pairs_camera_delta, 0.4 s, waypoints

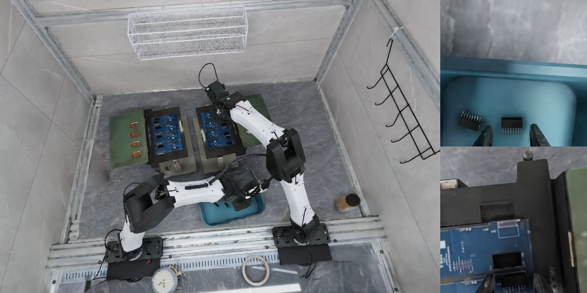R 13 -125 1021, -4 1 100, 99 -13 4, 31. L 95 203 957, 35 33 88, 33 83 -44, 32. Camera 973, -1 -47 -88

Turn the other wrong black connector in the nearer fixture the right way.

R: position x=+0 y=+0 z=+0 rotation rx=-0.1 ry=+0.0 rz=+0.0 grip=+1 | L: position x=+0 y=+3 z=+4 rotation rx=-0.3 ry=+0.1 rz=+0.1 grip=+1
